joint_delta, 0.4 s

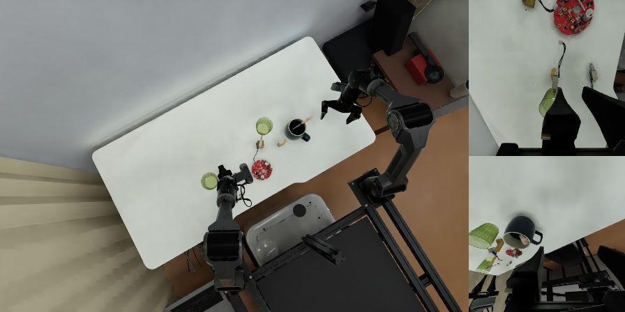R joints -18 122 -70 11 64 16, 297 -350 151, -28 25 -93, -65 -76 -1, 99. L joints -26 113 -51 1 22 68, 293 148 114, 12 -9 -99, -99 11 -13, 38. Camera 225 162 1258, 13 -7 -99, -50 -87 0

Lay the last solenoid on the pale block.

R500500500500500500501 L463501664656292222506
